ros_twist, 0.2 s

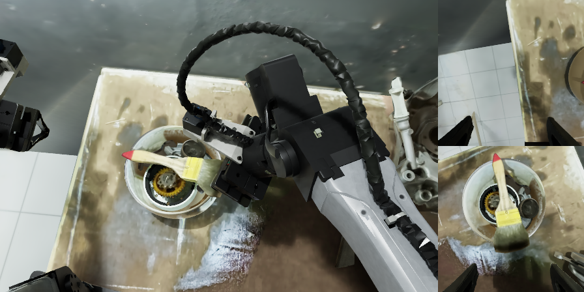R 264 19 178, 7 47 -88, 98 -21 -4, 79. L 247 360 188, 29 -1 -96, -3 -100 0, 79. Camera 93 -5 700, 35 8 -93, 22 -97 0

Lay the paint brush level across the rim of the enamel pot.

right_twist: {linear: {x: -0.008, y: -0.143, z: 0.016}, angular: {x: -0.18, y: 0.05, z: -0.16}}
right_gripper: {position: 0.080}
left_twist: {linear: {x: 0.000, y: 0.000, z: 0.000}, angular: {x: 0.00, y: 0.00, z: 0.00}}
left_gripper: {position: 0.080}
